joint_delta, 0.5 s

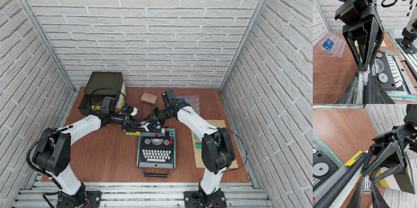R joints 25 102 83 -39 -48 -109, 332 -10 189, 0 82 -57, 53 48 70, 17. L joints -20 100 66 -12 62 43, 333 27 177, 1 -94 -33, -100 -1 1, 31. Camera -124 -56 905, 63 -1 -78, 0 -100 1

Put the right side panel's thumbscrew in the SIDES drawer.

R500500500500500500484 L499503500507498498496
